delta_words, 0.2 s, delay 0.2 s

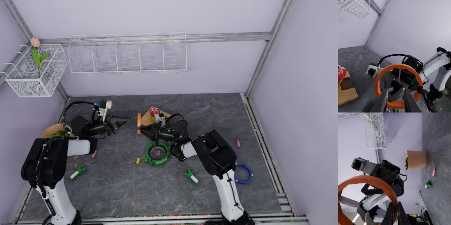R -132 729 491, -98 -10 17, -11 99 -9, 7. L -185 671 501, 97 -10 23, 14 -53 -83, 25. Camera 888, 0 78 63, 100 1 0

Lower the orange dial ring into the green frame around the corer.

R right 1 away 2 tipaway 0 close 7 L right 27 up 4 away 2 tipaway 3 cw 1 tipleft 1 close 3
